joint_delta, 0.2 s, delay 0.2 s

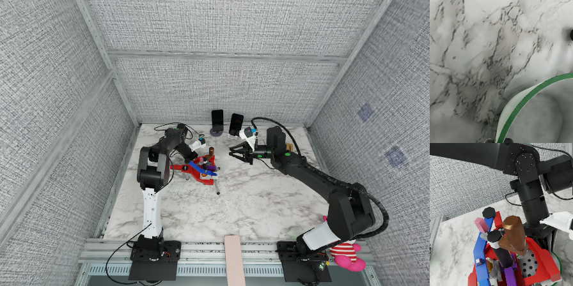R joints 23 92 64 6 -56 -3, 339 -8 262, 15 96 -22, 94 -21 -26, 24. L joints -8 130 101 -59 29 43, 427 165 41, -3 -47 -88, -78 -54 32, 6. Camera -100 82 882, 62 -2 -79, 0 -100 2

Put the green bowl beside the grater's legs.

R500500500500500500501 L495503499490508500494
